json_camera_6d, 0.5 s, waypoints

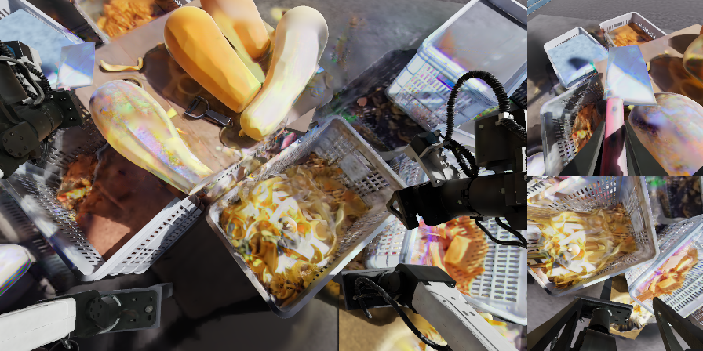R 293 48 471, -9 14 99, 95 -27 13, 94. L -426 -159 511, -30 -50 81, 95 -21 22, 24. Camera 611, 4 -32 -95
{"right": {"position": [0.293, 0.048, 0.471], "rotation": [-0.286, -0.953, 0.104, 0.954, -0.272, 0.129], "gripper": 0.094}, "left": {"position": [-0.426, -0.159, 0.511], "rotation": [-0.063, -0.838, -0.542, 0.952, -0.214, 0.220], "gripper": 0.024}}

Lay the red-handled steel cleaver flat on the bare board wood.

{"right": {"position": [0.293, 0.048, 0.471], "rotation": [-0.289, -0.952, 0.098, 0.953, -0.277, 0.125], "gripper": 0.094}, "left": {"position": [-0.515, -0.231, 0.557], "rotation": [-0.126, -0.758, -0.640, 0.933, -0.310, 0.184], "gripper": 0.000}}
